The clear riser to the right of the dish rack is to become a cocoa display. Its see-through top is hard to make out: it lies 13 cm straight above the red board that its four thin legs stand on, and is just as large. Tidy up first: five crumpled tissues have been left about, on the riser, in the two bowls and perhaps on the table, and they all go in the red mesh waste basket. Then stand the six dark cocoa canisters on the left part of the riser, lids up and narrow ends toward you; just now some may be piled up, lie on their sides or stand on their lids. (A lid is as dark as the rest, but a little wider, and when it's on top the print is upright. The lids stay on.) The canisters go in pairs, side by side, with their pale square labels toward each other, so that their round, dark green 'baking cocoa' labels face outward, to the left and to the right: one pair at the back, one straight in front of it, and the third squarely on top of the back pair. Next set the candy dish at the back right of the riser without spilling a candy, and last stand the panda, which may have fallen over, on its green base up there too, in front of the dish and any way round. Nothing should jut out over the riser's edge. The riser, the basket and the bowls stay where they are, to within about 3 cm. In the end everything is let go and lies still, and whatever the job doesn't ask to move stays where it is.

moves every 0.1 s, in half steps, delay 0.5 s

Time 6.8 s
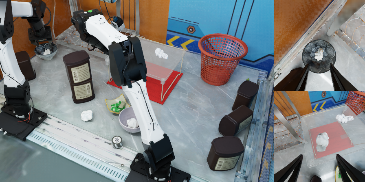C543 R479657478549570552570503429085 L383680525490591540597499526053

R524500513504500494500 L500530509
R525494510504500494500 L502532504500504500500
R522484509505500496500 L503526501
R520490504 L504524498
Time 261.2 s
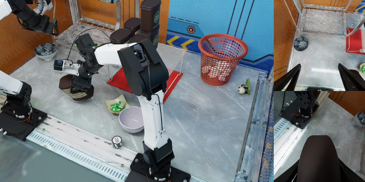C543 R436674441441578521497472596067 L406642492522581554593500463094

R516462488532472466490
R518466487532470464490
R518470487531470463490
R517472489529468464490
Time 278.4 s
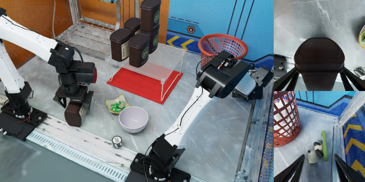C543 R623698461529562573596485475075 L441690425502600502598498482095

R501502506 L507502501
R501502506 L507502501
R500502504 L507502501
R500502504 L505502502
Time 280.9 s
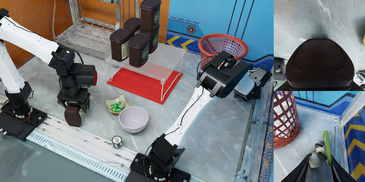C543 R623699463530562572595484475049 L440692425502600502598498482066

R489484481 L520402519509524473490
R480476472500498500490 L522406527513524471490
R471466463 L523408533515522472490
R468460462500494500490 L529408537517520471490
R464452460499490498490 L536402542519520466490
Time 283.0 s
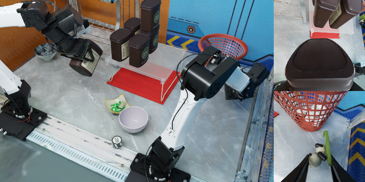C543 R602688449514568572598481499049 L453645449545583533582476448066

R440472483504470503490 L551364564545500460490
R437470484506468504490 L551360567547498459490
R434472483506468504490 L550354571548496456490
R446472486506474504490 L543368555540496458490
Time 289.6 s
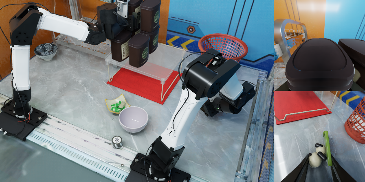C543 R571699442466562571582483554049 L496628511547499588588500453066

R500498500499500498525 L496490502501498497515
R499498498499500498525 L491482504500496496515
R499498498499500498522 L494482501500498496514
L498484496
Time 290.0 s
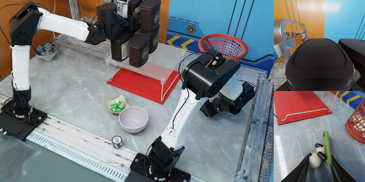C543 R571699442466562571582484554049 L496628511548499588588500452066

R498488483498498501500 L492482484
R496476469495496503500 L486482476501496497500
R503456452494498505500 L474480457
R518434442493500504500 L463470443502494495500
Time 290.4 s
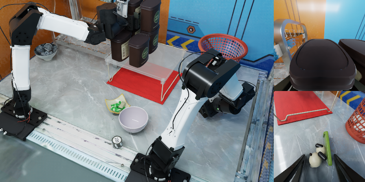C543 R570699442466562571582484554072 L496627512547499588588500453079

R524438453 L467458447503496492500
R513436458488504499500 L461452439502496490500
R496438460478508500500 L455460431501496493500
R495436458472510498500 L449470423
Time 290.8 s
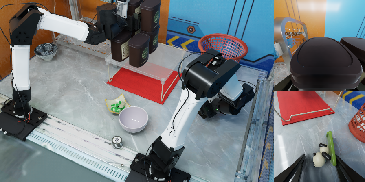C543 R568699440463563568582487556073 L495629511547500588588501453079

R497438466471516494500 L451476415496500497500
R490448471466522494500 L450484417493502499500
R486456476464526495500 L448494416490504503500
R485458478465528497500 L450510417488508503500
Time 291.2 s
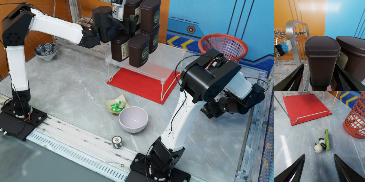C543 R571689432463564567583490555073 L490628503546500589589500454079

R491462478468532498500 L453524418487510504500
R499464476470534499500 L456534424487512506500
R500464478474536497500 L461544425486514507500
R501460479478538495500 L462550427487514506500
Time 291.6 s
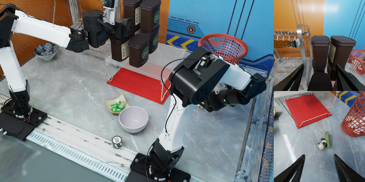C543 R568679430469571563586493551073 L484625489549501587587499451079

R502458481479538493500 L466552430487514506500
R502460481481538494500 L468556431487516506500
R502462481481540494500 L471554432487516504500
R505460482483540493500 L472554434487516504500
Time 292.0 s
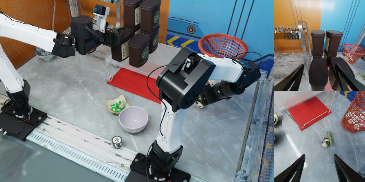C543 R565673428475578558591499541073 L478630477556507583583499444079

R505458484485542492500 L476556434487516504500
R508454485489542492500 L479560435487518506500
R508454485491542491500 L479560435487518506500
R510452484493544490500 L481562434489518505500
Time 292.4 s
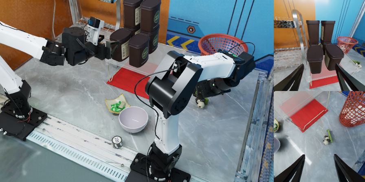C543 R562667426484582555596501527073 L474640466563514576577499436079

R509450487495544489500 L483560433488520503500
R511450486497544488500 L483558435488520503500
R512448488499544489500 L487554437487520502500
R514448487502544490500 L491548436487520500500
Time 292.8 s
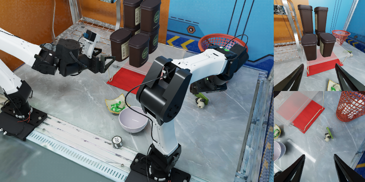C543 R559663424491584553599502514073 L471649457569520569571498430079

R512448488504544489500 L492550435487520500500
R512446488505544488500 L498558436487520502500
R512444488508544489500 L501566439489518505500
R514444488510544488500 L504562445491518504500
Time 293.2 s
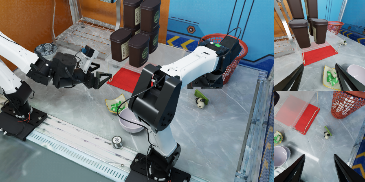C543 R556657423500585552600501499073 L469661447575527560562499422079

R518456491508536489500 L505534460491512500500
R519454493511534490500 L512526474492508497500
R519452493513534489500 L515522481494506496500
R515448495514532488500 L516532483496506500500
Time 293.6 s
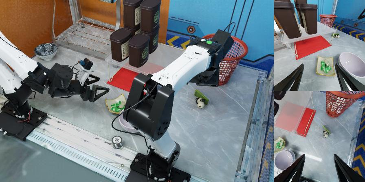C543 R554652421508585552599501484073 L468671437580533549553498415079

R515448495514530487500 L513526485496506502500
R519452497512526488500 L512516492
R520458499510522488500 L510510497499502498500
R520462499510518488500 L508510503500500500500
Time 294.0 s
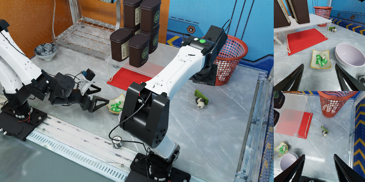C543 R552648420515583553596502471073 L469679432582538543547497412079

R517462498512516488500 L504512505502498504500
R517460498512516488500 L504510507
R516458501512514488500 L505510506504498505500
R519462502509514487500 L505506506
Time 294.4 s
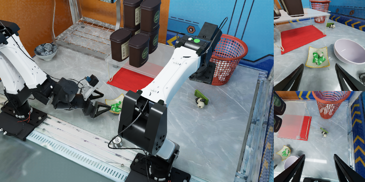C543 R550644419520581555593503463073 L471685430583540539544497410079

R521466503509514487500 L505500502
R522468500509512487500 L504494500
R524470499509512487500 L506492499
R525470501507512488500 L504492500
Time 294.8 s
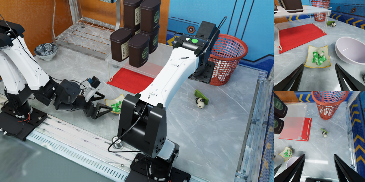C543 R549642419520580557592504461073 L471688431582542540545498411079

R525472501507512488500 L504494500
R526474503507512488500 L504494500
R526474503507512488500 L504494500
R526474503507512488500 L504494500
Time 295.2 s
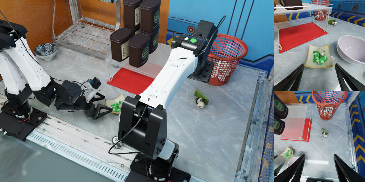C543 R549641419521579557592504461073 L471689431581543540545499411079

R526474503506512486500 L504494500
R526474503506510486500 L503494501
R526474503506510486500 L503494501
R524472504507510488500 L503494501
R524474504507510488500 L503494501
R526474503507510488500 L503494501
R526474503507510488500 L503494501
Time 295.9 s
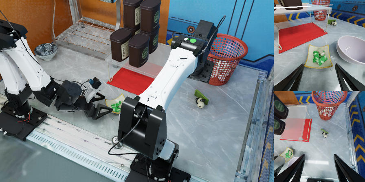C543 R549641419521579557592505460073 L471689431581542540545499411079

R526474503506510486500 L503494501
R526474503506510486500 L503494501
R526474503506510486500 L503494501
R526474503507510488500 L503494501
R526474503507510488500 L503496501
R526474503506510486500
R526474503506510486500
R526474503506510486500
R526474503507510488500
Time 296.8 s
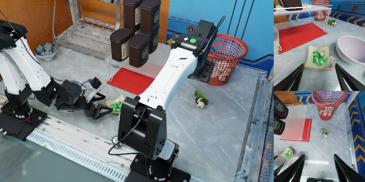C543 R549641419521579557592504460073 L472689431581542540545499410079

R526474503507510488500
R526472503506510486500 L498500501500500500516
R526474503506510486500 L497500499500500500516
R526474503506510486500 L499500498500500500508
R526474503507510488500
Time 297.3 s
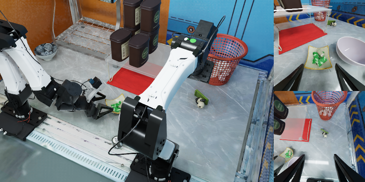C543 R549641419521579557592504460073 L472688431581542541545499411079

R526474503507510488500
R526472503506510486500
R526474503506510486500 L510504502498504496500
R526474503506510486500 L519508506497506495500
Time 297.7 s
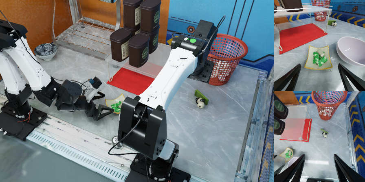C543 R549641419521579557592504460073 L472688432581542541545500411094

R526474503507510488500 L528518511497506495500
R526472503507510488500 L530522512497506495500
R526474503506510486500 L536520509497506495500
R526474503506510486500 L538512506496506493500
R526472503506510486500 L532502502496506491500
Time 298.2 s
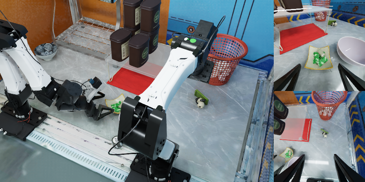C543 R549641419521579557592504460073 L472689432581542541545500411094

R526474503507510488500 L525502501496504493500
R526472503507510488500 L521506503497504495500
R526474503506510486500 L520510504498504496500
R526474503506510486500 L518510505
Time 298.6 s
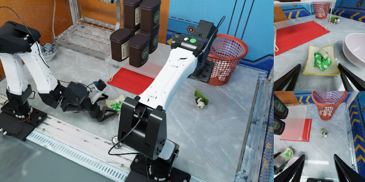C543 R549641419521579557592504460073 L476695435580543541545501411094

R526474503506510486500 L514508502
R526474503507510488500 L513508503496502497500
R526472503507510488500 L513510505
R526474503506510486500 L511508504
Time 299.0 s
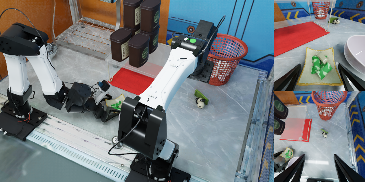C543 R549641419521579557592504460073 L479696436581542541545501411094

R526474503506510486500 L507506501
R526474503506510486500 L504502498
R526474503507510488500
R526474503507510488500
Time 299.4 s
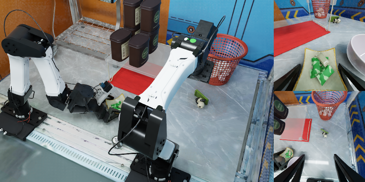C543 R549641419521579557592504460073 L480698437581542541545501411094

R526474503506510486500
R526474503506510486500
R526474503506510486500
R526474503507510488500
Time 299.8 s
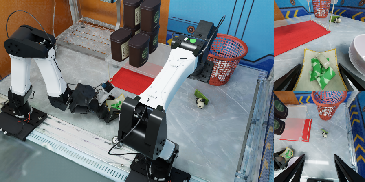C543 R549641419521579557592504460073 L481698437581542541545501411094

R526474503507510488500
R526474503506510486500 L498504501
R526474503506510486500 L496504502
R526474503506510486500 L496504502
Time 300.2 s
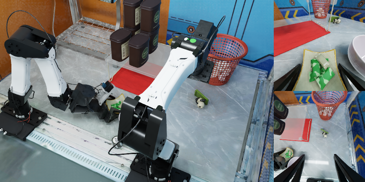C543 R549641419521579557592504460073 L482698437582542540545499411094

R526474503507510488500 L496502502
R526474503507510488500 L496502502
R526474503506510486500 L496502502
R526474503506510486500 L496502502
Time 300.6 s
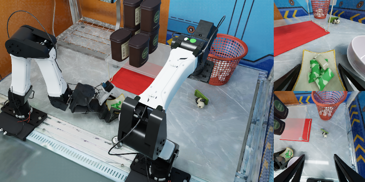C543 R549641419521579557592504460073 L482698437582541540544498410094

R526474503506510486500 L496502502
R526474503507510488500 L496502502
R526474503507510488500 L496502502
R526474503506510486500 L496502502
R526474503506510486500 L496502500
R526474503506510486500
R526474503507510488500
R526474503507510488500
R526474503506510486500
R526474503506510486500 L500500500500500500460
R526474503506510486500 L500500500500500500460
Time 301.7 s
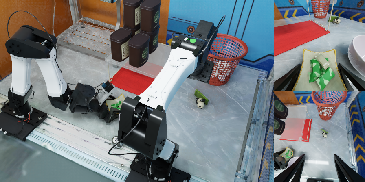C543 R549641419521579557592504460073 L482699437582542540544499410094

R526474503507510488500 L500500500500500500460
R526474503507510488500 L500500500500500500460
R526474503506510486500 L496492500500500504460
R526474503506510486500 L492484502502500508490
R526474503506510486500 L492454506503498510490
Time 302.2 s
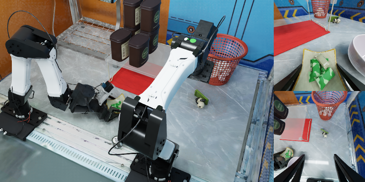C543 R549641419521579557592504460073 L481699437582542540544499410082

R526474503507510488500 L494424510501496506490
R526474503507510488500 L506392517501492502490
R526474503506510486500 L517378525502490499490
R526474503506510486500 L535378525502490499490
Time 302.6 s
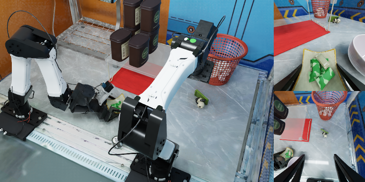C543 R549641419521579557592504460073 L481699437581543540544499410082

R526474503506510486500 L545386523501490502490
R526474503507510488500 L562396512501494502490
R526474503507510488500 L572398505
R526472503506510486500 L583408506500494500490
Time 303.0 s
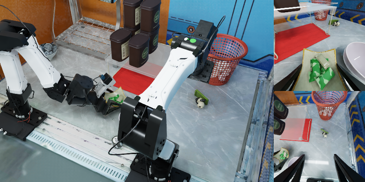C543 R549641419521579557592504460073 L481687438580544540545500411082

R526474503506510486500 L592422506500494500490
R526474503506510486500 L589444514501492502490
R526474503507510488500 L581454520501492502490
R526474503507510488500 L570460524500490500490
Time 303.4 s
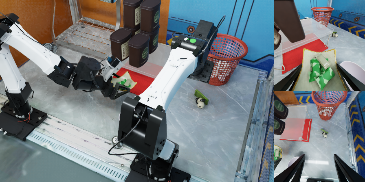C543 R549641419521579557592504460073 L490668441580542543548499412082

R526474503506510486500 L569460531501490497490
R526474503506510486500 L573460535500490496490
R526474503506510486500 L569462535500490496490
R526474503507510488500 L568462543500488496490
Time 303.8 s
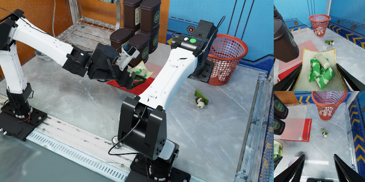C543 R549641419521579557592504460073 L506656441579542545549500413082

R526472503507510488500 L568464547500488496490
R526472503506510486500 L563466547500488496490
R526474503506510486500 L558470559500484496490
R526474503506510486500 L552474566501480497490
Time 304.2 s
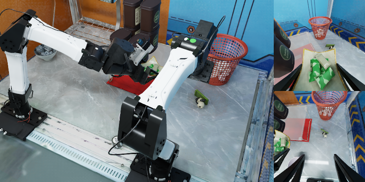C543 R549641419521579557592504460073 L516654445577543547552500415082

R526474503507510488500 L547474564501480497490
R526474503507510488500 L538478573501474497490
R526474503506510486500 L530482579498470496490
R526474503506510486500 L525484577498468496490
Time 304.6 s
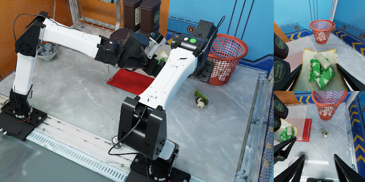C543 R549641419521579557592504460073 L527651452574543551557500418082

R526474503506510486500 L515490584498462496490
R526474503507510488500 L504496589499454498490
R526474503507510488500 L496498569499462498490
R526474503506510486500 L490502570500460496490
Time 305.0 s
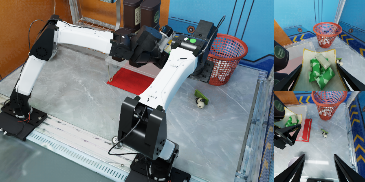C543 R549641419521579557592504460073 L535650462569543558564502423082

R526474503506510486500 L485506570499458494490
R526474503506510486500 L495512567502460486490
R526474503507510488500 L492530562502464486490
R526472503507510488500 L485530541501474493490
